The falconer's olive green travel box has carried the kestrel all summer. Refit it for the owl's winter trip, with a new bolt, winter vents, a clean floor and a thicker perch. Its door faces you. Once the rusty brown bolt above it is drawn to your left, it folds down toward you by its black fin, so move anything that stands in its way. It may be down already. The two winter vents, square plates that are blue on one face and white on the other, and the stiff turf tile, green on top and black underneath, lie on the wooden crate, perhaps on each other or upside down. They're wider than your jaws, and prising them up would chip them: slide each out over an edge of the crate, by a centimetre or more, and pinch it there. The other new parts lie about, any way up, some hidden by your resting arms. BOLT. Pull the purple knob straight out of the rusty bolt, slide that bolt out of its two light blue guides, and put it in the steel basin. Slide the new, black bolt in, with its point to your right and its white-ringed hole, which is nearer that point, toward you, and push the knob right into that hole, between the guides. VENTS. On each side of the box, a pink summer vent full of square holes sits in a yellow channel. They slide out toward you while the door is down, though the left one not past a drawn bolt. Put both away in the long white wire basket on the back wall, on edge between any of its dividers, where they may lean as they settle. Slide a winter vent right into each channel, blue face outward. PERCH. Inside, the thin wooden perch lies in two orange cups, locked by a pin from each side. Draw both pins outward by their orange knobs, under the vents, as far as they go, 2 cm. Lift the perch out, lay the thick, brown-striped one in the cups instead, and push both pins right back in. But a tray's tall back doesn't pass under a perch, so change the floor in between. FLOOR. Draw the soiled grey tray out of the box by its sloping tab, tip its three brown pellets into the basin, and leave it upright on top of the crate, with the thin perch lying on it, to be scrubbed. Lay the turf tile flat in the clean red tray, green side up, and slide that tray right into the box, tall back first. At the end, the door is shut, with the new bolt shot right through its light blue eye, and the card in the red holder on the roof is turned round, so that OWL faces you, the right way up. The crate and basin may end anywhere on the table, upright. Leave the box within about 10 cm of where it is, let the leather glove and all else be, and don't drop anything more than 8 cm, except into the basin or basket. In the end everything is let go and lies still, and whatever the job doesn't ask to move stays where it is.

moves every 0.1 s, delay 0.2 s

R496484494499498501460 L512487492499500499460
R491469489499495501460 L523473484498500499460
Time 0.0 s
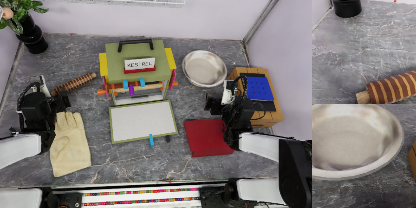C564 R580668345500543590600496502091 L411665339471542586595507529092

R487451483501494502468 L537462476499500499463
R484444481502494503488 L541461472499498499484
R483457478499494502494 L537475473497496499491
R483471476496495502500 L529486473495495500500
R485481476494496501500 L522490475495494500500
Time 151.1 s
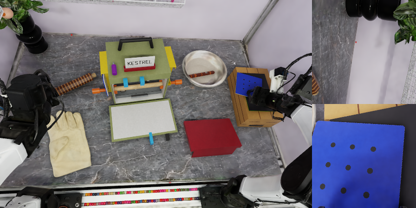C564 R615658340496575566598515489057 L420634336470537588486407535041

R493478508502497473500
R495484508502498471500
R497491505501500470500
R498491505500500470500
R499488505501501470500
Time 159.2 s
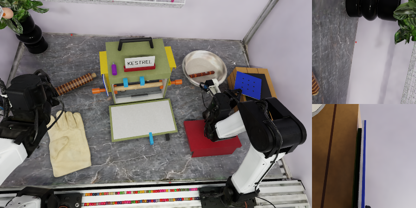C564 R601658344577505564503400504005 L420634336470537588486407535041

R500505498
R500505498
R500505498
R500505498
R500504499
R496493498498501501497
R491482498497501502497
R487462497499500508497
R483445497503500514497
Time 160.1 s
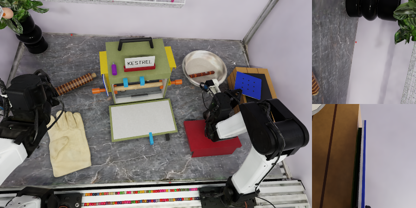C564 R601658344577506564503400505005 L420634336470537588486407535041

R478434496507500521497
R475432495509500525497
R472447487506500526497
R470462481503499527497
R468474476503499526497
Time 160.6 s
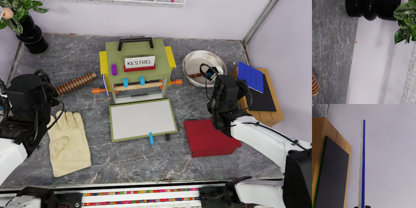C564 R593637342572521567523403505005 L420634336470537588486407535041

R467476473505500527497
R477479480507501521497
R476478481509501521497
R472478481511501523497
R474476488512501520497
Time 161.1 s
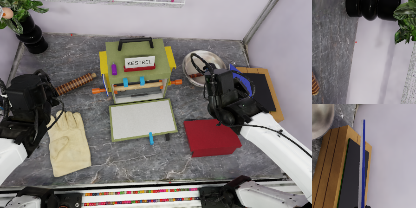C564 R582632332561543567549413511005 L420634336470537588486407535041

R471475488514501522497
R469478487514501524497
R473479491514500521497
R469479492515499524497
R465481492516499526497
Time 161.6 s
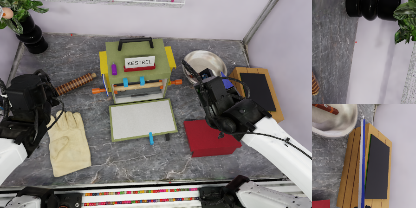C564 R572633323550554568565425512005 L420634336470537588486407535041

R469481497515499522497
R465485498514499525497
R463489498514499528497
R455492497514496531497
R451494498514495534497
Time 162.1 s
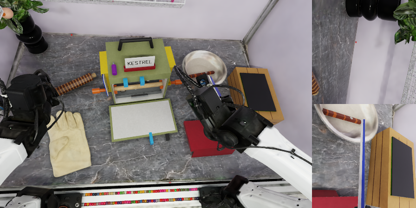C564 R562634317536560572580441510005 L420634336470537588486407535041

R451492504514494535497
R449490509514493536497
R450488515514492536497
R451484519514492535497
R459478520514494529497
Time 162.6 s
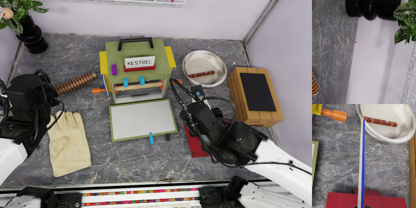C564 R550641312515565574592463514005 L420634336470537588486407535041

R464473524514495527497
R469470526514496524497
R472471526513496522497
R474471525513496520497
R477470524512498516497
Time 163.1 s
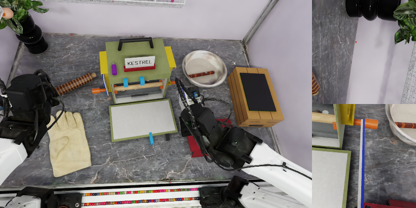C564 R540646314493566575597487520005 L420634336470537588486407535041

R480470524511499512497
R482470525511501509497
R484467526512502509497
R484462526513502510497
R485459525514501511497
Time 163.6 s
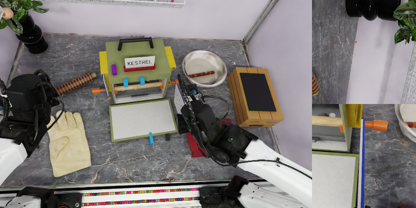C564 R537649316488567574597493522005 L420634336470537588486407535041

R485458523514501511497
R485460521514501510497
R484461520514500510497
R485461520514500510497
R485461520514501510497
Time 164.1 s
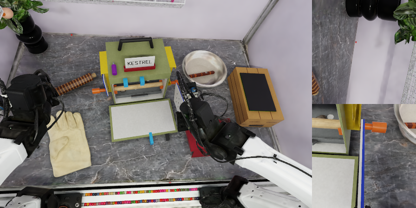C564 R537649318490567574598493520005 L420634336470537588486407535041

R486464518513500509497
R490473514510500507497
R494484510507501504497
R497490506505501502497
R499493504503501502497
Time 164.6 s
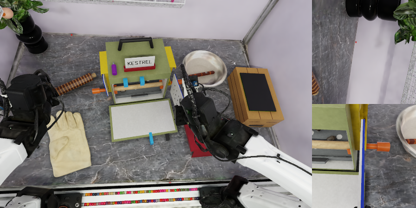C564 R534642321485560578598498520005 L420634336470537588486407535041

R500496503
R500498501
hold
hold
hold
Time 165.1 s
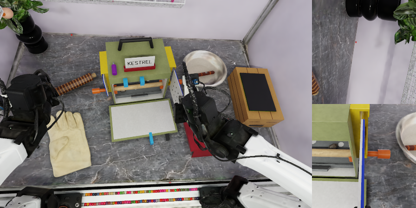C564 R533639323484557581598500520005 L420634336470537588486407535041

hold
R501501502501501499497
R501500504502502499497
R500502505
R498504505
R498505505
R498506504
R498505503
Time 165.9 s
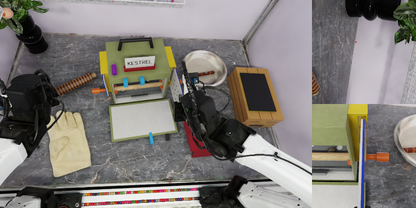C564 R532639324486555582598499518005 L420634336470537588486407535041

R499504502
R500504500
R500504500
R501504500
R501504500
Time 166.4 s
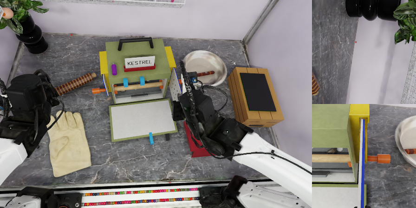C564 R532640325485555582598499518005 L420634336470537588486407535041

R501504499
R501505499
R501504499
R501504499
R501504499
R501504499
R501504499
R500503499
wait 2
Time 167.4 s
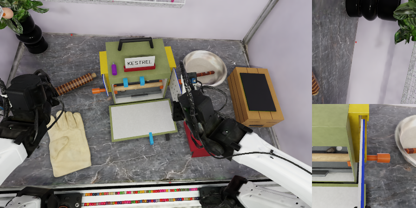C564 R532641325486555582598499518005 L420634336470537588486407535041

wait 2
R500500501
R500499503
R499499505
R499499506
R498497508
R496495509
R495494509
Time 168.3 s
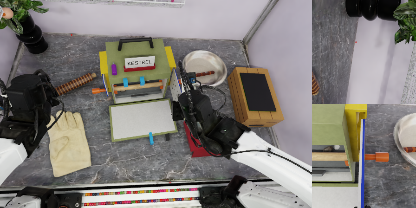C564 R533642326488556582599497517005 L420634336470537588486407535041

R494491511501499503497
R493489513501499503497
R493487514502499504497
R493487512502499504497
R500500500500500500497
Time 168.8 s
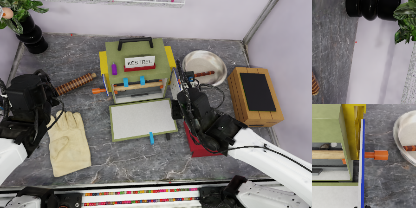C564 R533644327489558581598496517005 L420634336470537588486407535041

R500500500
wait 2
R501500495
R502501489499500501497
R502500490
R499490490502497504497
R497483491505494505497
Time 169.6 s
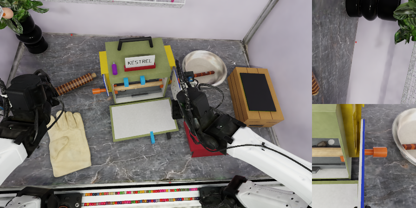C564 R533645328490559580599495516005 L420634336470537588486407535041

R498484491504494505497
R498486493503495505497
R496491498501497504497
R497495501500498503497
R496497501
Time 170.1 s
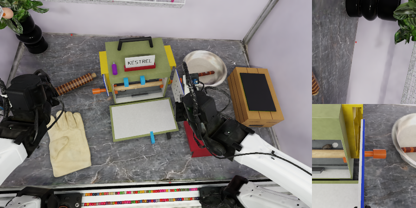C564 R534642326486555582598498518005 L420634336470537588486407535041

R495497500
R495497500
R496497500
R496497500
R496497500
R496497500
R497496500
R498496501
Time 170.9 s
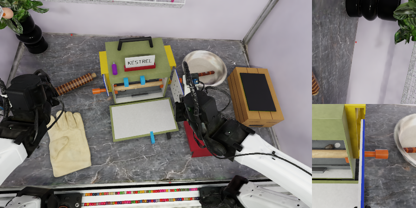C564 R534642325484556582598499520005 L420634336470537588486407535041

R499496501
R500496501
R499496501
R499496501
R500496501
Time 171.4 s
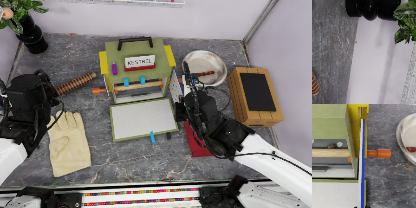C564 R533642325483556581598500521005 L420634336470537588486407535041

R500498500
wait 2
R500499501
R500499503
R499498504500501499497
R499499505
R499501504
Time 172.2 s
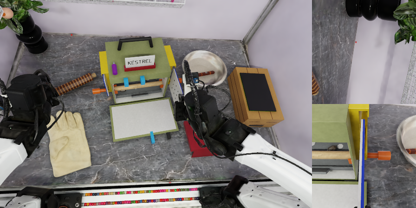C564 R533641326483555582598500521005 L420634336470537588486407535041

R501505502
R502505501
R502505501
R502505501
R502505501
R501504501
R501503501
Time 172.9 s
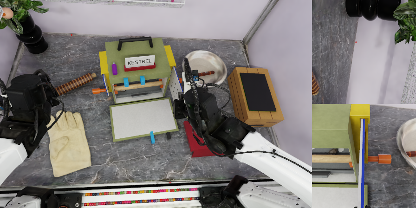C564 R532640327483555582598500520005 L420634336470537588486407535041

hold
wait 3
R501500501
R500500503
R500500504
R499499505
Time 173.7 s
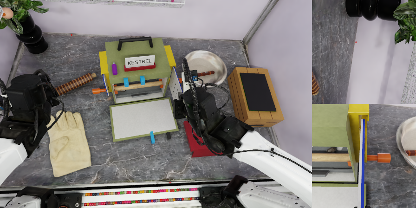C564 R533641327484556581598499520005 L420634336470537588486407535041

R498498507
R497498509
R497498509
R497497510
R500500500500500500497
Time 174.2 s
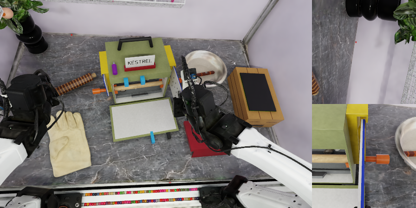C564 R533641329485556581598498520005 L420634336470537588486407535041

R500500500
R501501498
R502501498
R503502492499501499497
R505503487
R506503487
R506500486503501500497
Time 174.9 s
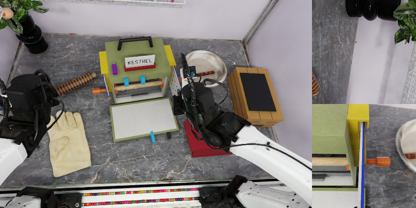C564 R532641330485556581598498520005 L420634336470537588486407535041

R504499486506499501497
R504501486507498503497
R502501488506497504497
R500501492504498503497
R498502497
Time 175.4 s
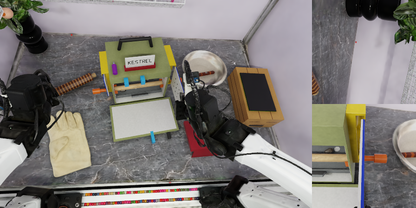C564 R534640326484553583598498520005 L420634336470537588486407535041

R497503500500499501497
R498505499
R498506498
R498505498
R498504498
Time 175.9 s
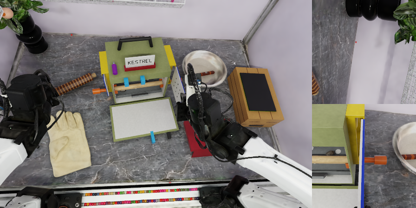C564 R534640326483551585598499520005 L420634336470537588486407535041

R499505498
R498504498
R499504498
R499504498
R499504498
R499504498
R499502499
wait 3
